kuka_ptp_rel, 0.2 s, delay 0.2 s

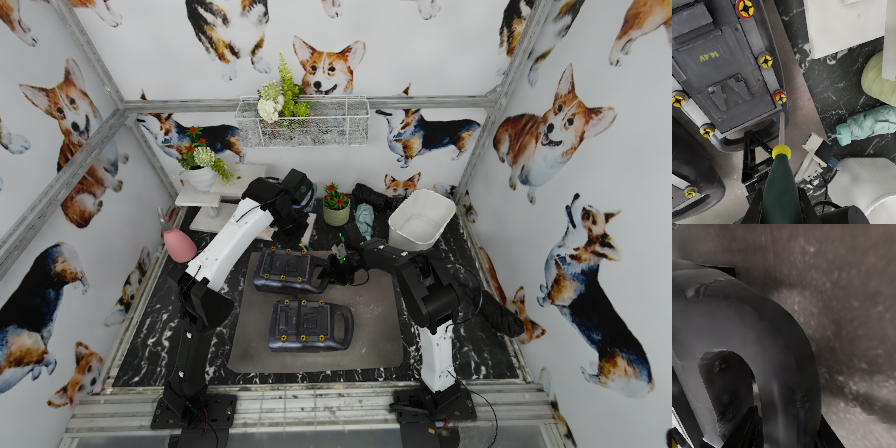R joints 25 115 74 -25 -35 39, 355 -25 39, 4 66 -75, -9 -74 -66, 32. L joints -34 126 141 -88 -2 -98, 387 43 215, 26 -13 -96, 85 -43 29, 19. Camera -127 -58 880, 65 -1 -76, -2 -100 -1

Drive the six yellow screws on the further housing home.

R: GRIP(0.0)
L: PTP_REL {A1 0.01, A2 0.26, A3 0.54, A4 -0.40, A5 -0.05, A6 -0.28}
L: GRIP(0.0)
